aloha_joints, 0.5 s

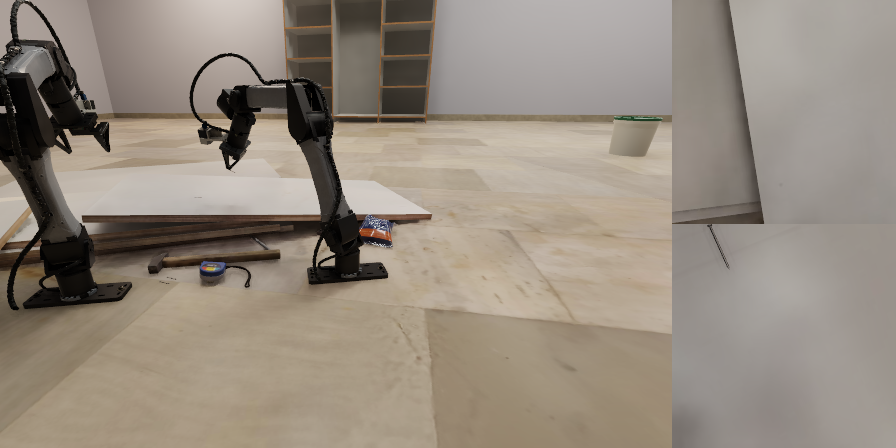R joints 40 111 112 -59 -4 -36, 367 6 216, 36 38 -85, 92 -28 26, 0. L joints 13 77 97 -85 6 11, 272 354 295, 45 0 -89, 1 -100 1, 93. Camera -738 -174 430, 92 -14 -36, -15 -99 -1
[0.231, 1.342, 1.701, -1.475, 0.107, 0.188, 1.00, 0.691, 1.941, 1.947, -1.035, -0.066, -0.634, 0.00]

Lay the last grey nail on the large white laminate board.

[0.231, 1.342, 1.701, -1.475, 0.107, 0.188, 1.00, 0.770, 2.161, 1.976, -0.758, -0.061, -0.829, 0.00]
